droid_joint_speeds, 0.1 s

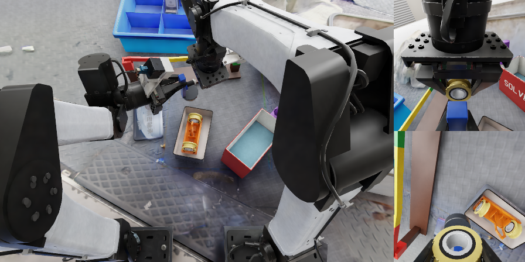R joints 21 112 90 -53 3 88, 405 -20 198, 25 5 -97, -89 -37 -25, 45. L joints 4 101 35 41 65 37, 369 42 231, 45 -87 -18, -88 -40 -26, 16. Camera 56 4 659, 39 0 -92, -1 -100 0

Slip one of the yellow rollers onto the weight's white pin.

[-0.03, 0.03, 0.05, -0.07, 0.02, 0.04, 0.67, 0.00, 0.00, 0.00, 0.00, 0.00, 0.00, 1.00]
